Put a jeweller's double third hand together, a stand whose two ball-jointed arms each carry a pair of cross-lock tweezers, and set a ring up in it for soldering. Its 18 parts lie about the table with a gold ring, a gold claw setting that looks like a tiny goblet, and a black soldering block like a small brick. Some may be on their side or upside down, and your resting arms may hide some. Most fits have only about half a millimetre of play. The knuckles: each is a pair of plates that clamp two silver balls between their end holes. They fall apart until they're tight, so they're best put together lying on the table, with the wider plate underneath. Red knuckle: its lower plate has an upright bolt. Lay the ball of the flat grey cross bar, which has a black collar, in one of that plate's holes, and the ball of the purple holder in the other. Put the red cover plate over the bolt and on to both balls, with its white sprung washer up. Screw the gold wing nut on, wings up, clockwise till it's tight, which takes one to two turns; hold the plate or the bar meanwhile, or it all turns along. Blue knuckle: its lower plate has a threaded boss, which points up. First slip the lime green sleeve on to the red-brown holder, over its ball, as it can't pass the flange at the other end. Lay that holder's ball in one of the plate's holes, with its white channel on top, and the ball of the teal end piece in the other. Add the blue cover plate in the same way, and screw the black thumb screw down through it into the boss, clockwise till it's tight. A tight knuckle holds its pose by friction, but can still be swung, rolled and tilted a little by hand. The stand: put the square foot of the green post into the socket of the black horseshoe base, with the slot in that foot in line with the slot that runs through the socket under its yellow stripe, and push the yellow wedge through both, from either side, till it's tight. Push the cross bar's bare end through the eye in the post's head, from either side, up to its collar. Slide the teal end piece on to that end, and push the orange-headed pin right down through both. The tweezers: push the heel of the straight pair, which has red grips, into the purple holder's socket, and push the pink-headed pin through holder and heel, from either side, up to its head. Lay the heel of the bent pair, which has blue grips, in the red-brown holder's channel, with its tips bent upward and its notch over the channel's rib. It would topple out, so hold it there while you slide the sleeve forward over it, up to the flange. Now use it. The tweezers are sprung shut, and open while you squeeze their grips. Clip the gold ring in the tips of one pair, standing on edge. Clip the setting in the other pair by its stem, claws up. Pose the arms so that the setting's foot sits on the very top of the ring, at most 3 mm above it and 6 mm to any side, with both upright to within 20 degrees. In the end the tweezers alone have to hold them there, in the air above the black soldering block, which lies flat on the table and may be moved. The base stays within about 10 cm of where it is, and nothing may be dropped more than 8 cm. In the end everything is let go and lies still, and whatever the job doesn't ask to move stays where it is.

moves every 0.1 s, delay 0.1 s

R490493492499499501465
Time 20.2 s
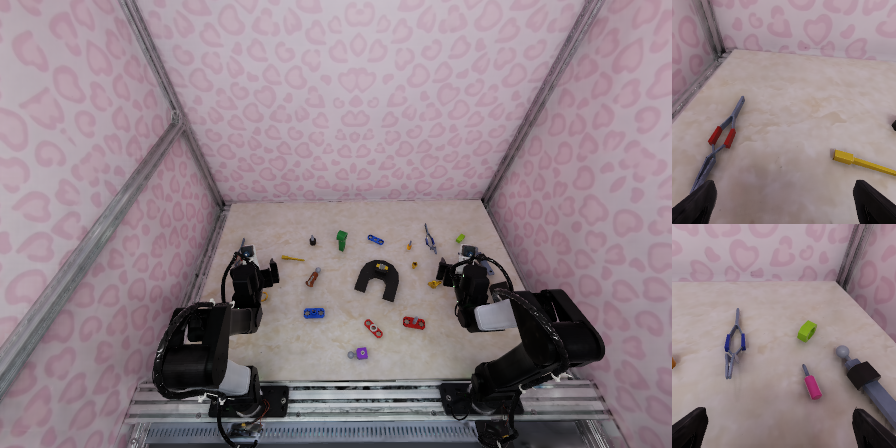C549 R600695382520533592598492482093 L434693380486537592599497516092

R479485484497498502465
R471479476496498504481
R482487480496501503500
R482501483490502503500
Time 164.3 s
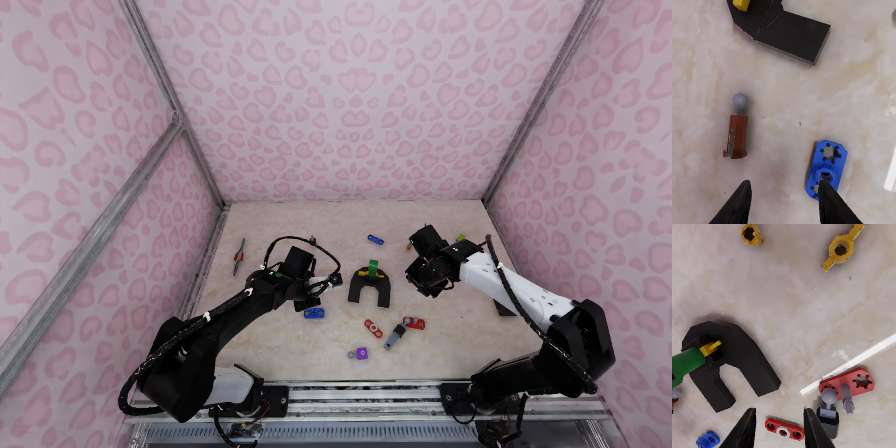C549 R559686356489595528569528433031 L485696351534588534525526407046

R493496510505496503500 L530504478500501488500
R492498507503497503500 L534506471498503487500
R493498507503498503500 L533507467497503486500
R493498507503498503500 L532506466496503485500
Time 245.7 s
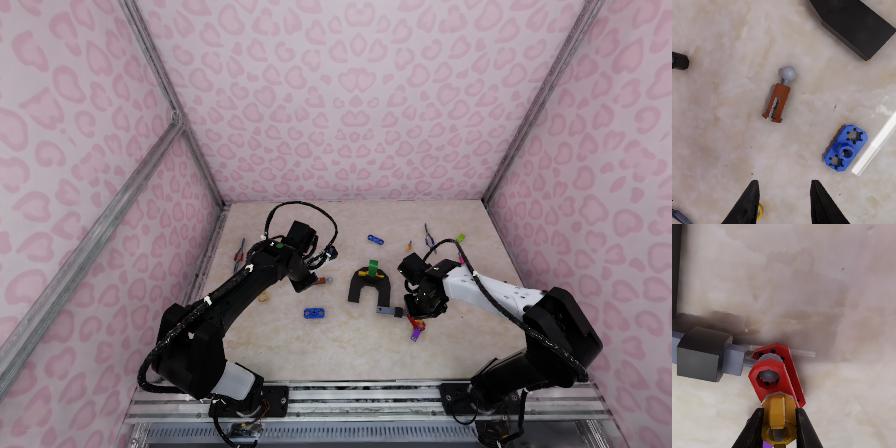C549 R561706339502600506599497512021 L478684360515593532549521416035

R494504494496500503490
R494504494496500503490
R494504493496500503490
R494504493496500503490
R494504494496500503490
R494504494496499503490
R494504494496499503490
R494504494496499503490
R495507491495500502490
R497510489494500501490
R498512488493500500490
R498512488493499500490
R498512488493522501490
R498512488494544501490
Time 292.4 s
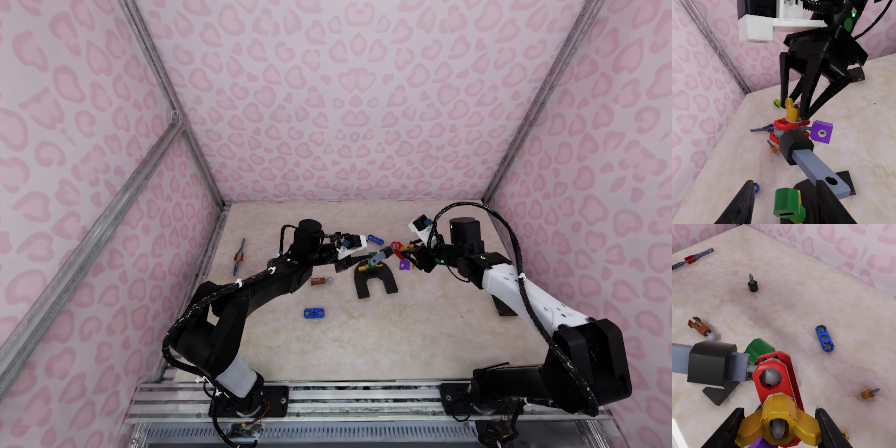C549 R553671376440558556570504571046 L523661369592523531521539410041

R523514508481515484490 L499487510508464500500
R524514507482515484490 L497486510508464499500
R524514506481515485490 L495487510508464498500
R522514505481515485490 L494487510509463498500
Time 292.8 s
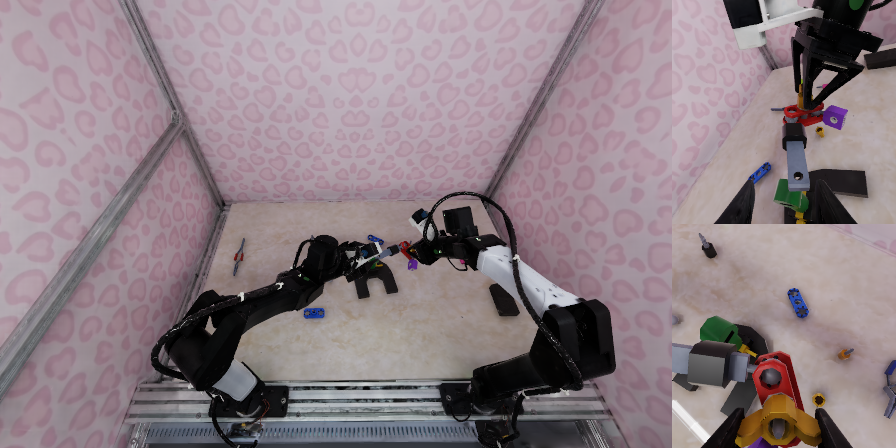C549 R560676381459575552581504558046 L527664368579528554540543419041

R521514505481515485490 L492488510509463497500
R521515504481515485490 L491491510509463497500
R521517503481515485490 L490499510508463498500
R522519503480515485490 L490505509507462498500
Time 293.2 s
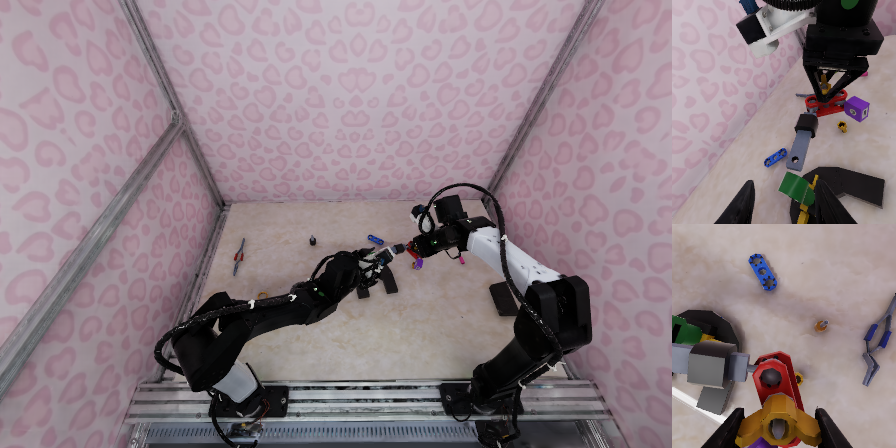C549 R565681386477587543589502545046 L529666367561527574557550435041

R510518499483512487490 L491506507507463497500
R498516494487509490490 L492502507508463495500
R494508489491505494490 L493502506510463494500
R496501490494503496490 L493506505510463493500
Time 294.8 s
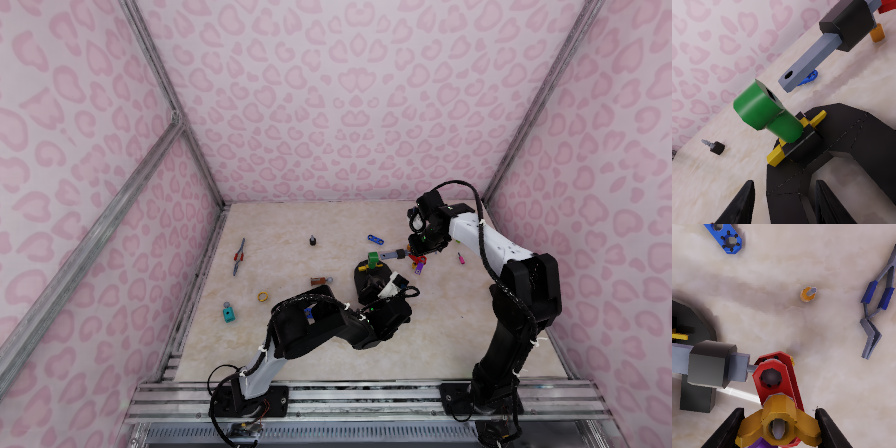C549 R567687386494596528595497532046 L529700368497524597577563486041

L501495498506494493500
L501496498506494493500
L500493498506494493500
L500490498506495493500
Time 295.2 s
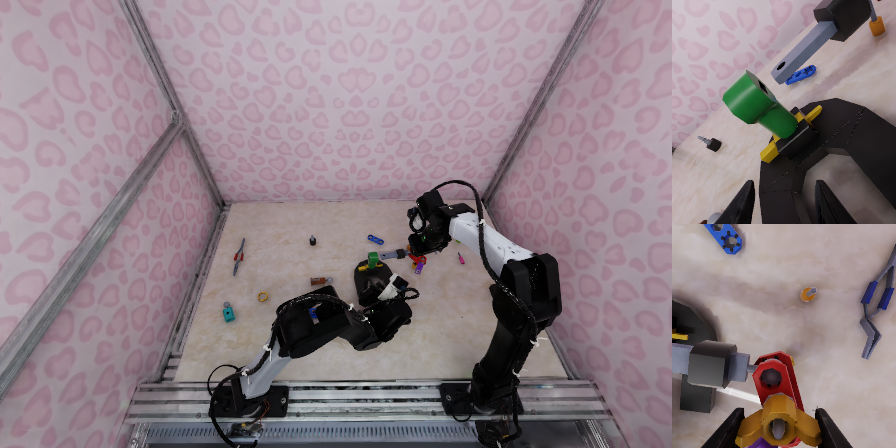C549 R567687386494596528595497532046 L529703368496524597577562488041

L500487498506495493500
L501486498506495493500
L500487498506495494500
L500487498505496494500
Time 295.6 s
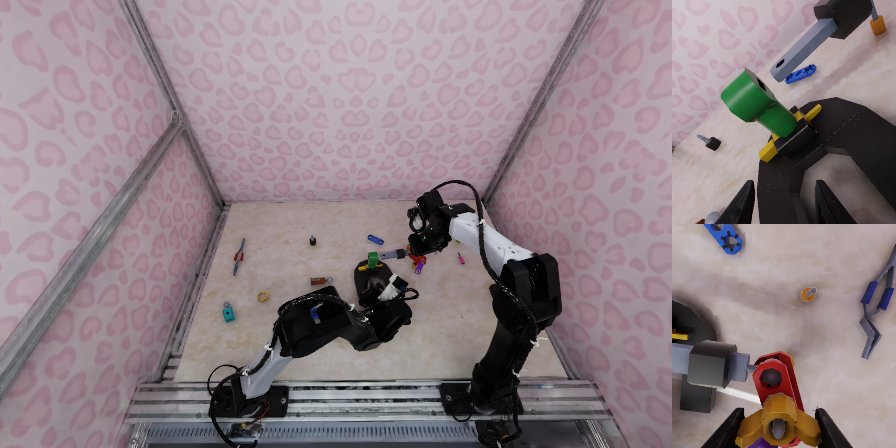C549 R567687386494596528595497532046 L529703368496523597578562489041

L500490498505496495500
L499493499503497497500
L499495500502498498500
hold
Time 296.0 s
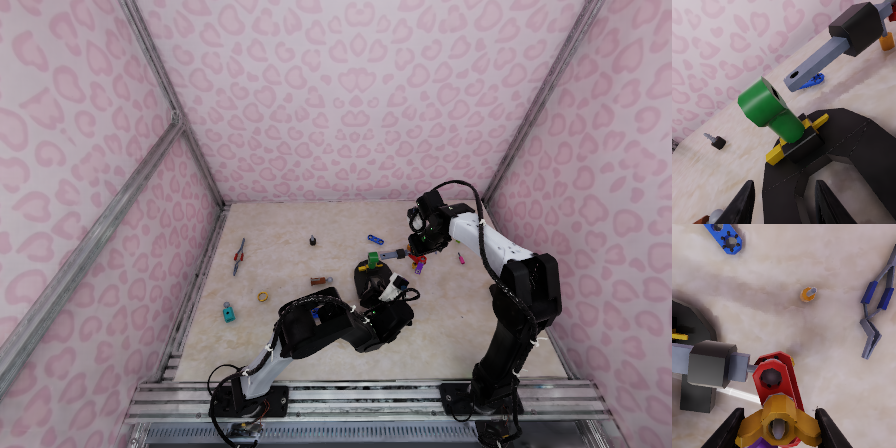C549 R567687386494596528595497532046 L529700367493519598581558494041

hold
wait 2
R496500499
R493500499
R491500498500501501490
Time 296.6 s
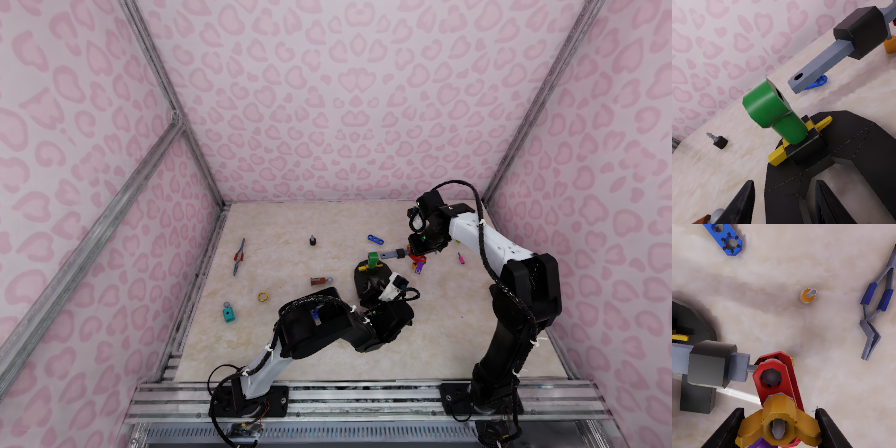C549 R567687387494596528594497533046 L529700367493518598581558495041

R490500498
R491501497
R492501498
R492501498
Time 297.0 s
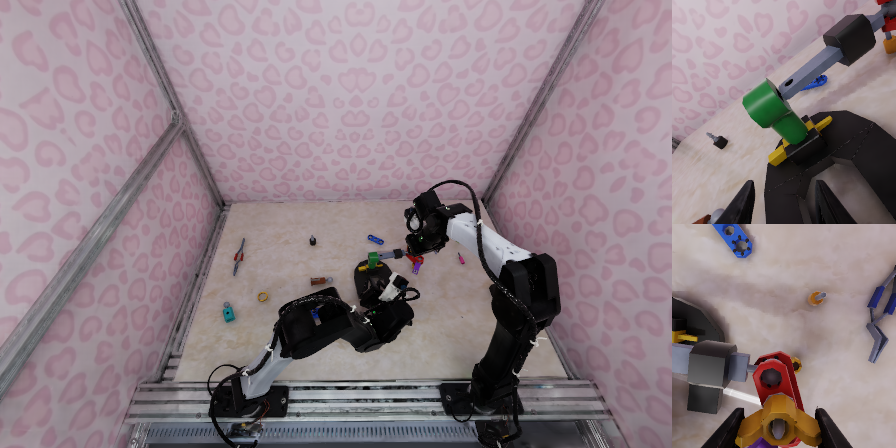C549 R564687386493596528594497534046 L529700367493518598581558495041

R494501498
R495502498
R496502498
R497502498
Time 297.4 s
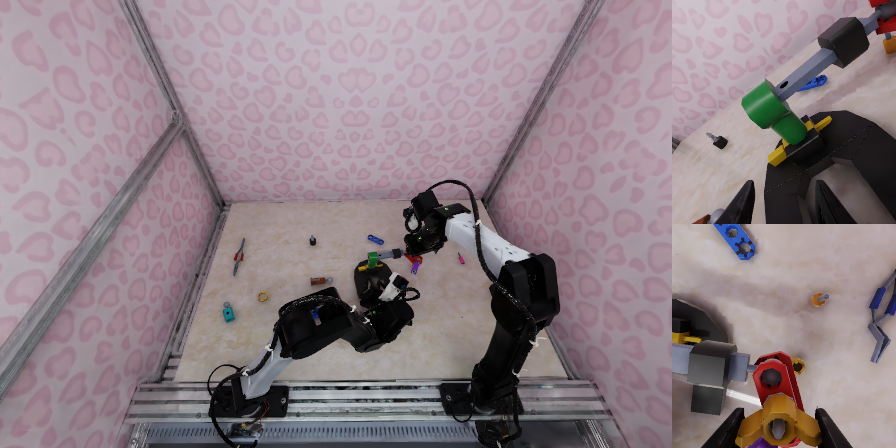C549 R563687386494595529594496533046 L529700367493518598581558495041

R497502498
R497502498
R497502499
R498502499
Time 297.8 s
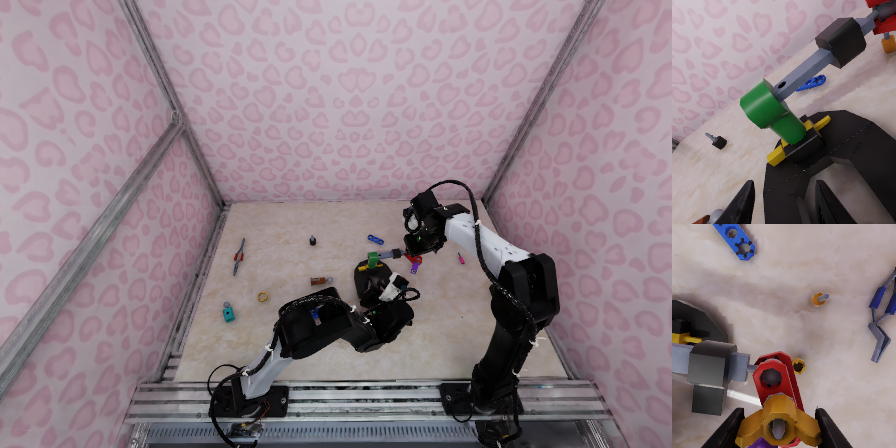C549 R563687386494595529595496532046 L529700367493519598581558495041

R499502499
R499502499
R499502500
hold
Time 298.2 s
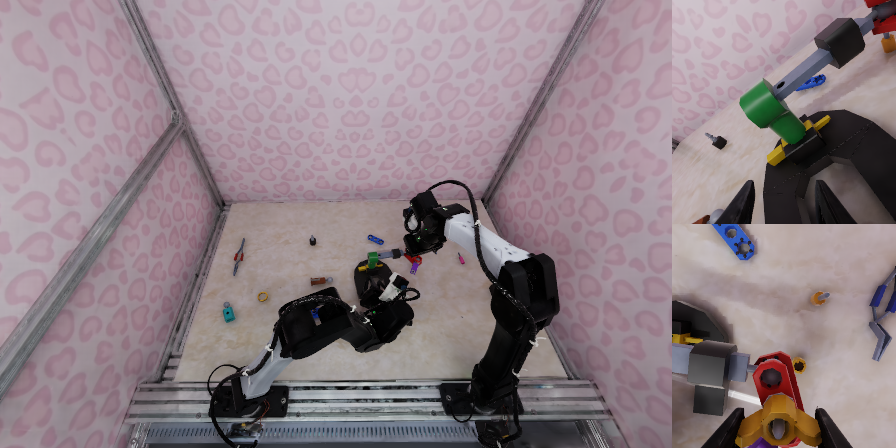C549 R563687386494596529595496531046 L529700367493519598581558494041

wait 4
R497502500499500501490
R494502499498499502490
R493502498
R492502498499500502490
R493501497500501501490
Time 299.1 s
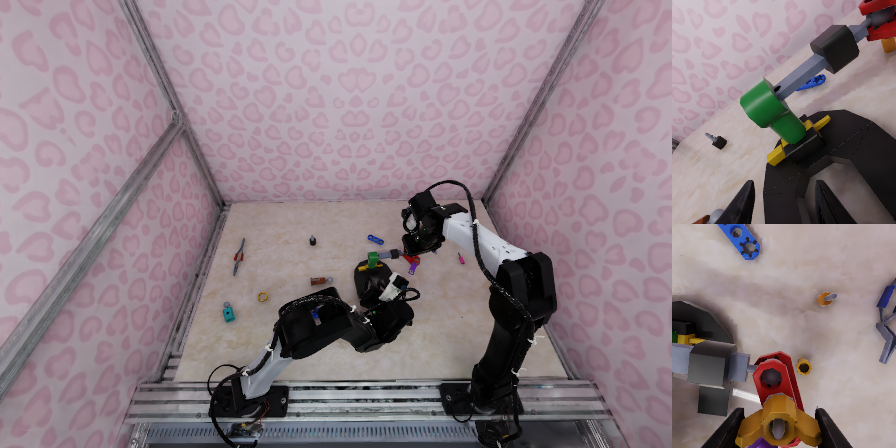C549 R561687386493596528595498532046 L529700367493519598581558494041

R494501497
R495500497500502499490
R495499497
R494498497501501498490
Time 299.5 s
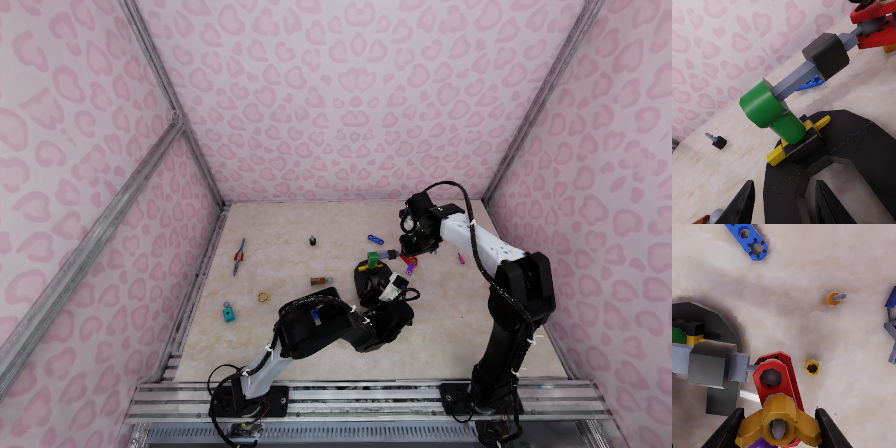C549 R559687385492596527595499531046 L529700367493519598581558494041

R494497498501501497490
R494498499501500497490
R493498500
R493500499500500500490
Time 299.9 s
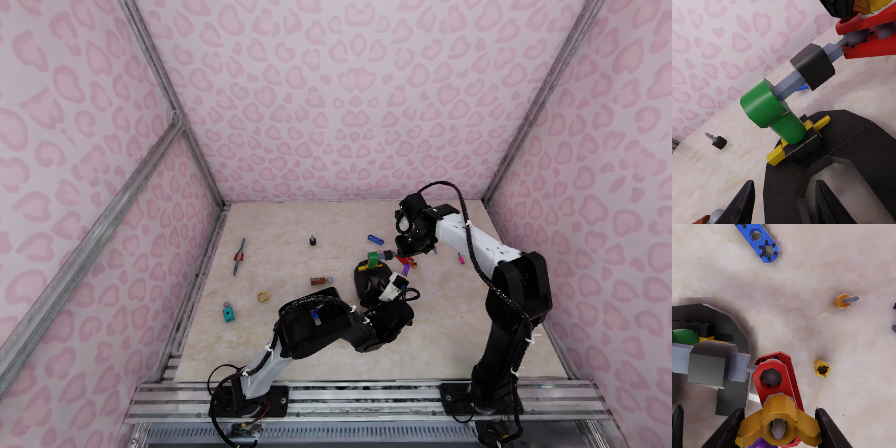C549 R556687385493596528595498532046 L529700367493519598581558494041

R494502499500500502490
R496502498
R496501498500502501490
R495501497
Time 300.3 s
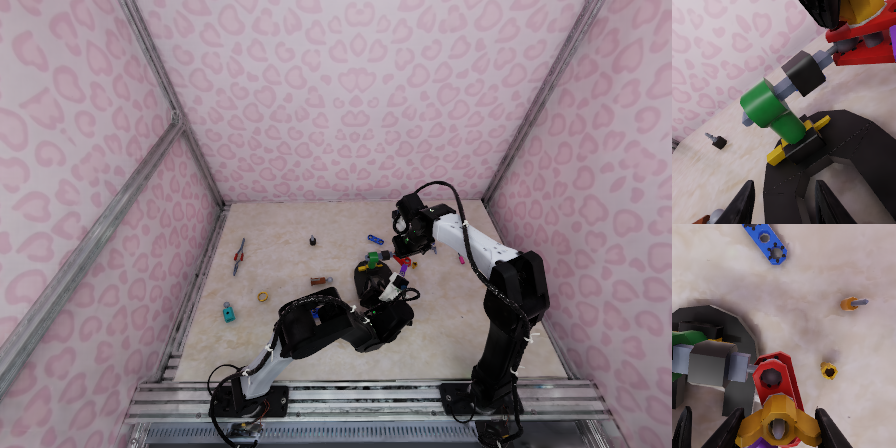C549 R554687385493596528595498532046 L529700367493519598581558494041

R493502497
R492501497500501500490
R490500497501501499490
R488499497
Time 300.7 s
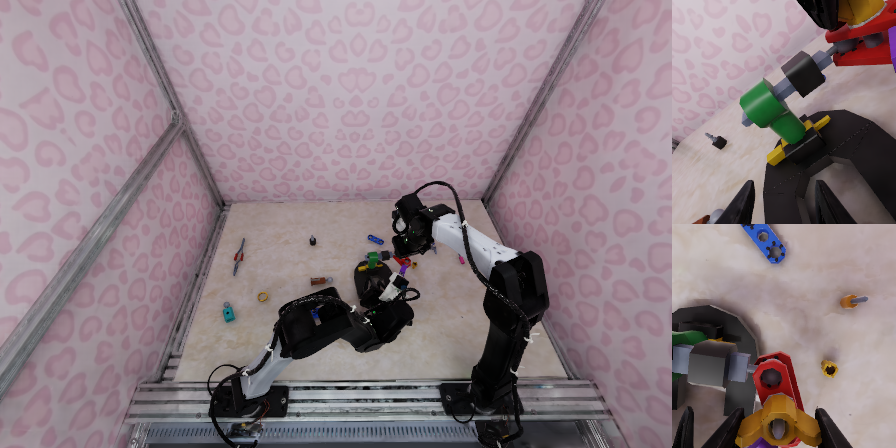C549 R553687384494596528595498531046 L529700367493519598581558494041

R489498498501500498490
R494499499500500500490
R497500499499500502490
R498500499
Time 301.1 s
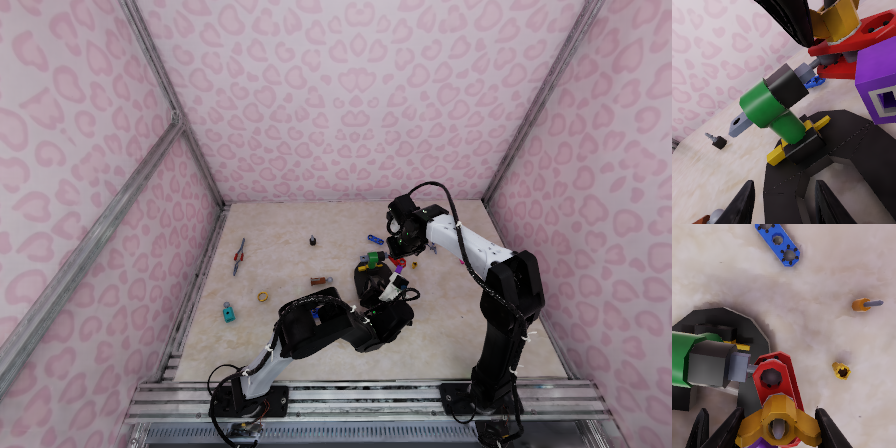C549 R550687384494596528595497531046 L529700367493519598581558494041

R498500499
R498500499
R498500499
R498500499
R498500499
R498500499
R498500499
R498500499
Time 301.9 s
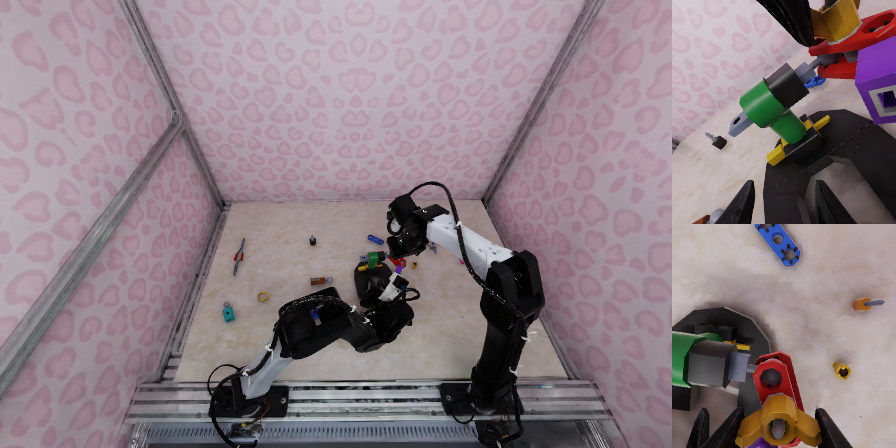C549 R550687384493596528595498531046 L529700367493519598581558494041

R498500499
R498500499
R498500499
R498500499
R499500500
R501500500500500500490
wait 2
R501500500500500499514
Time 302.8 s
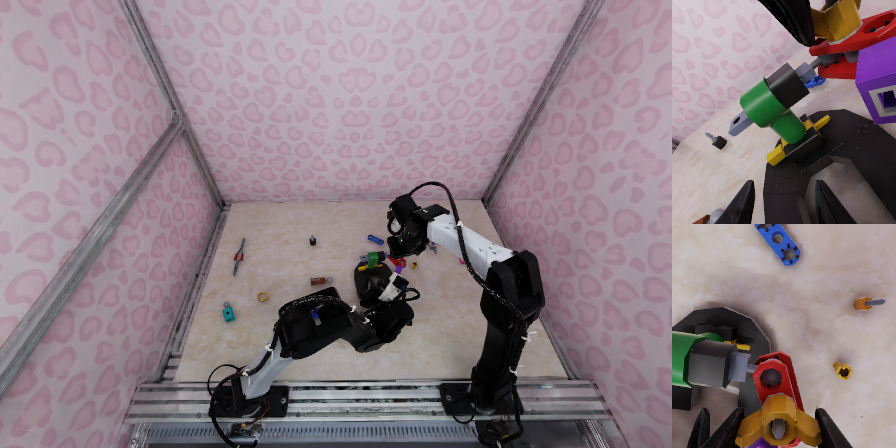C549 R550687384493596527595499531046 L529700367493519598581558494041

R500500500500500499512
R500500500500500499511
R504500500
R505500500500500497500
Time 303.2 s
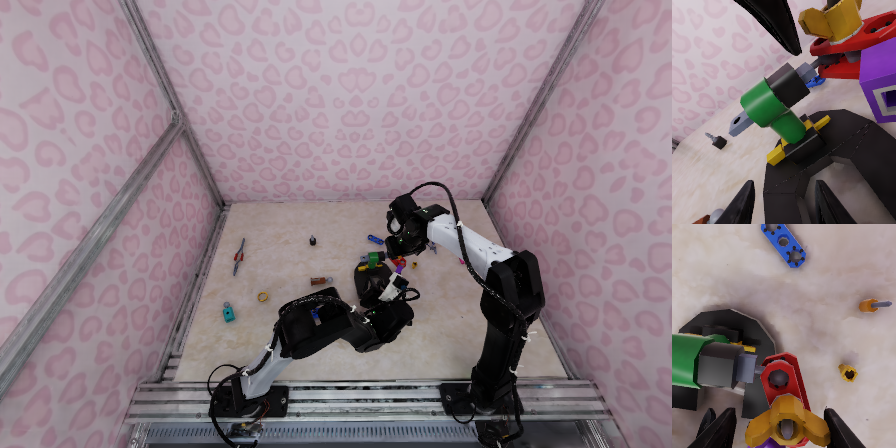C549 R549687384490596527595501531057 L529700367493519598581558494041

R505500500500500497500
R505491497501500497500
R506481494501500496500
R507472492501500496500
R508465490501501497500
R508472491501501497500
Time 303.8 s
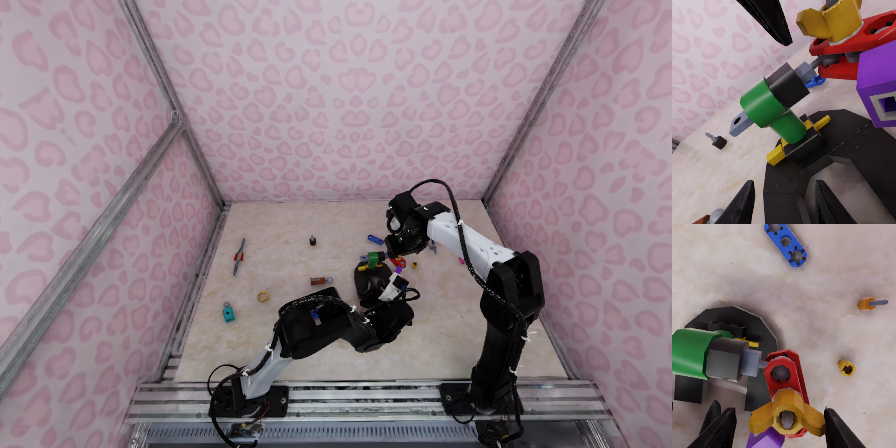C549 R548684383491596527595500532057 L529700367493519598581558494041

R508481492
R509490493500501497500
R510495495500501497500
R509495496501502497500
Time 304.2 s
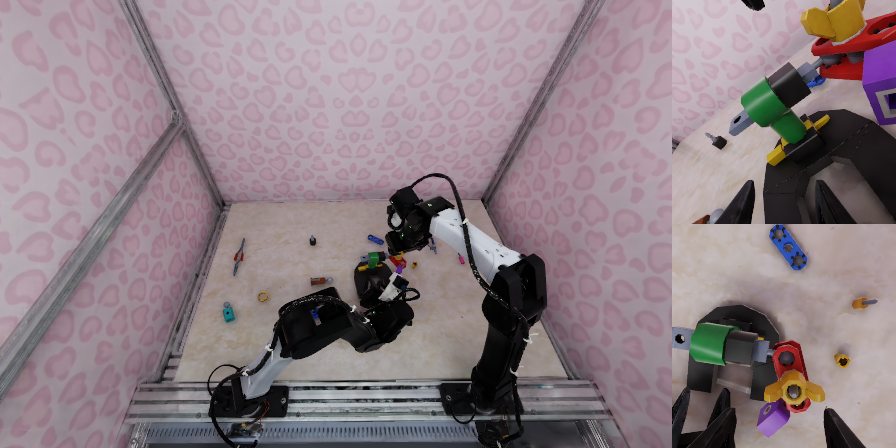C549 R548679382490596527595500532057 L529700367493519598581558494041

R509495497501502497500
R508495498501501497500
R507497498
R505500499
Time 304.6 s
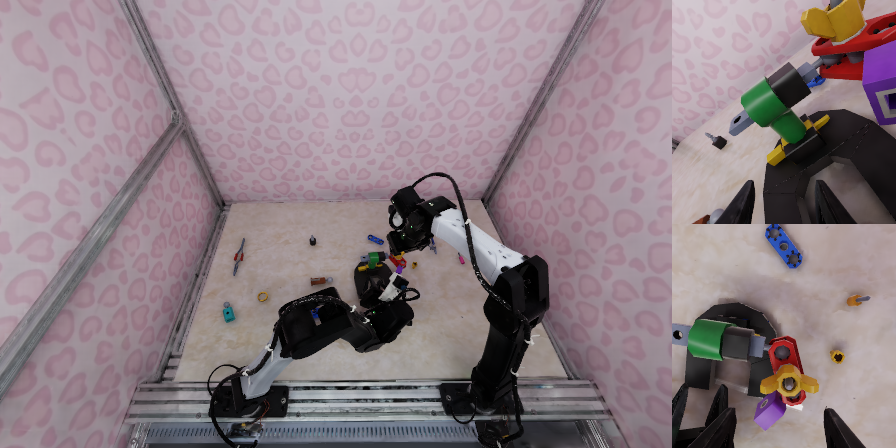C549 R549678381492596528595499532057 L529700367493519598581558494041

R503500500
hold
hold
hold
